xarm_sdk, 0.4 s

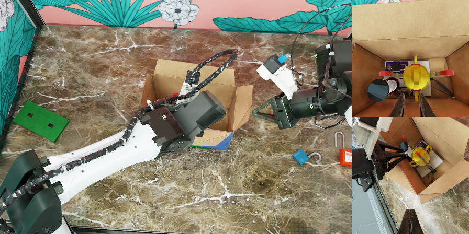R 301 -151 251, 11 72 -68, 65 -57 -50, 0. L 336 12 169, 66 -4 -75, -14 -99 -7, 20. Camera -3 3 873, 41 5 -91, 6 -100 -2
right.set_servo_cartesian([301.5, -150.7, 250.8, -143.6, -32.0, 27.3])
right.set_gripper_position(0)
left.set_servo_cartesian([336.2, 12.4, 169.1, -174.7, -41.0, -11.3])
left.set_gripper_position(176)

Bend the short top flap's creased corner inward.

right.set_servo_cartesian([301.3, -150.5, 250.7, -143.6, -32.0, 27.3])
left.set_servo_cartesian([337.1, 9.3, 213.1, -178.6, -44.8, -8.1])
